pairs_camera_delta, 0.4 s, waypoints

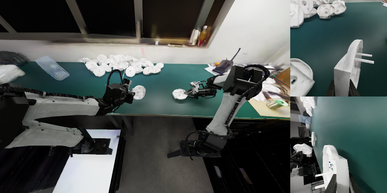R 338 -24 698, -87 6 49, 45 50 74, 19. L -87 -22 587, 46 -31 83, 88 26 -39, 18. Camera 557, 0 -62 -78

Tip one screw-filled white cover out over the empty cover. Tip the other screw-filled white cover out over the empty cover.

R: position x=+0 y=+0 z=+0 rotation rx=-0.1 ry=-0.1 rz=+0.0 grip=-3 | L: position x=+29 y=+23 z=+2 rotation rx=-13.7 ry=+12.7 rz=-13.7 grip=-4
